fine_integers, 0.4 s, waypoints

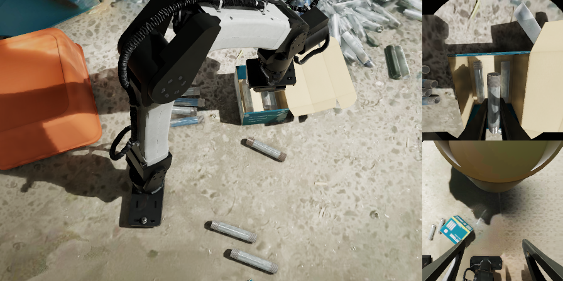R 277 -273 307, 44 0 -90, 1 -100 0, 94. L 261 455 70, -1 18 -98, 99 11 1, 19. Camera 145 1 750, -1 42 -91, 100 3 0
27744,-27317,30734,30607,209,7064,9400,26068,45526,7009,-20066,-22329,-1916,1925

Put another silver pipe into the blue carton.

27740,-27304,30739,30613,213,7069,9400,25436,46508,4496,-19505,-22279,-1986,664
